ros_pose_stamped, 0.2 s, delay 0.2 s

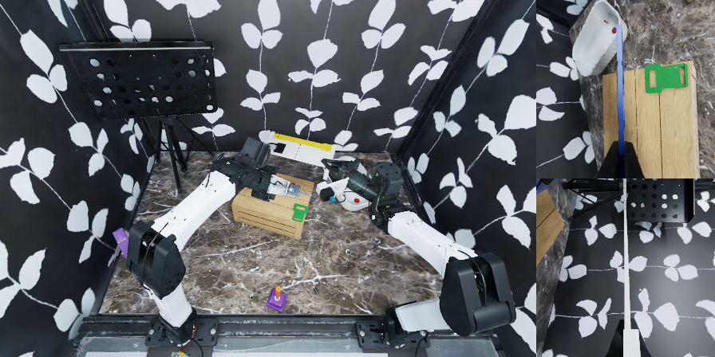R 406 -114 301, 69 72 -3, 3 1 100, 4. L 363 24 234, 35 -57 -74, -77 26 -57, 4. Camera -120 63 871, 63 0 -78, 1 -100 1
right_pose: {position: {x: 0.4064, y: -0.1139, z: 0.3005}, orientation: {x: 0.273, y: 0.662, z: 0.649, w: 0.256}}
right_gripper: {position: 0.0040}
left_pose: {position: {x: 0.3627, y: 0.0241, z: 0.2343}, orientation: {x: -0.488, y: 0.795, z: -0.361, w: 0.000}}
left_gripper: {position: 0.0039}

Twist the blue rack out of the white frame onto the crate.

right_gripper: {position: 0.0000}
left_pose: {position: {x: 0.3800, y: 0.0873, z: 0.1699}, orientation: {x: -0.524, y: 0.714, z: -0.439, w: 0.154}}
left_gripper: {position: 0.0000}
